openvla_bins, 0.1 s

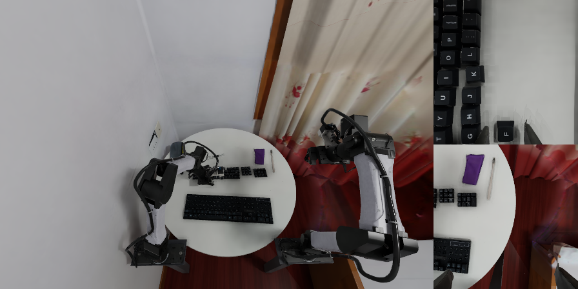R 407 55 687, -1 23 97, 100 -4 2, 92. L -26 205 956, 51 57 64, 0 75 -66, 29. Camera 883, -2 -65 -76

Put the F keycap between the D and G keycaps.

128 128 128 128 128 128 255 128 128 128 128 128 128 85
